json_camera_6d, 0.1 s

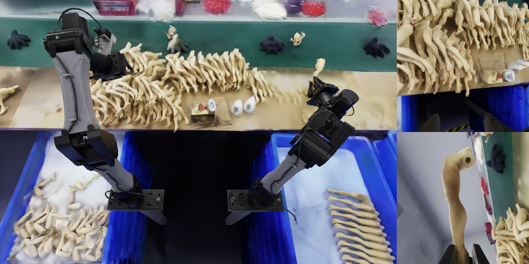R 467 -205 886, -6 -83 55, -30 55 78, 20. L -246 -200 736, 35 -2 94, 92 -16 -35, 46. Camera 884, 1 -46 -89
{"right": {"position": [0.467, -0.205, 0.886], "rotation": [0.954, 0.119, 0.277, -0.296, 0.545, 0.784], "gripper": 0.020}, "left": {"position": [-0.246, -0.200, 0.736], "rotation": [-0.156, -0.987, 0.042, 0.924, -0.161, -0.346], "gripper": 0.046}}

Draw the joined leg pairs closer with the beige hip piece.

{"right": {"position": [0.375, -0.218, 0.877], "rotation": [0.942, -0.263, 0.207, -0.049, 0.503, 0.863], "gripper": 0.000}, "left": {"position": [-0.213, -0.233, 0.732], "rotation": [-0.265, -0.952, 0.155, 0.741, -0.304, -0.599], "gripper": 0.045}}
